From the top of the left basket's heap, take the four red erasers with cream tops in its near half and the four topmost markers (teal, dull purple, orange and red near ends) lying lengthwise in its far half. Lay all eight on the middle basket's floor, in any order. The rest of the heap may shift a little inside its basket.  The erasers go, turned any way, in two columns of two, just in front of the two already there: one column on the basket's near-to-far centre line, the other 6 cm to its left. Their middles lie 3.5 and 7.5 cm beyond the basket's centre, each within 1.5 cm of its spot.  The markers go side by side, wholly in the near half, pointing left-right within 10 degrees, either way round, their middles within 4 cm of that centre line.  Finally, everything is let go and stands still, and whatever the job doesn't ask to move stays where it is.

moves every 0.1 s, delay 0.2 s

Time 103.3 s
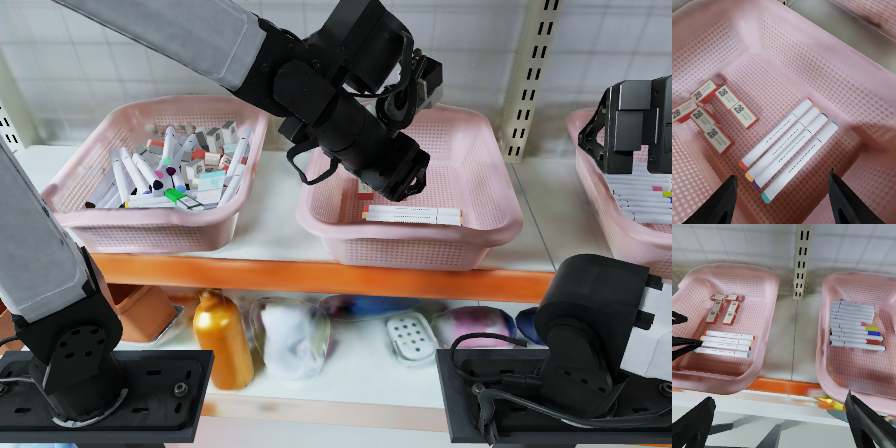C538 R569545341498554584600502502092 L524575374551570550563509423063

done
